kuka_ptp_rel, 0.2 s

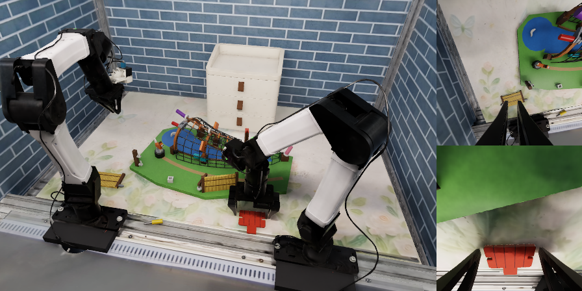R joints 57 83 36 -43 0 52, 110 -139 14, 0 0 -100, 7 -100 0, 91. L joints 7 79 77 -74 6 22, 272 326 209, 25 -7 -97, -27 -96 1, 15. Camera -467 -153 704, 77 15 -62, 20 -98 0

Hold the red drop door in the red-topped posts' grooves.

R: PTP_REL {A1 0.02, A2 0.10, A3 0.07, A4 0.05, A5 0.11, A6 -0.17}
R: GRIP(87.5)
L: GRIP(15.1)
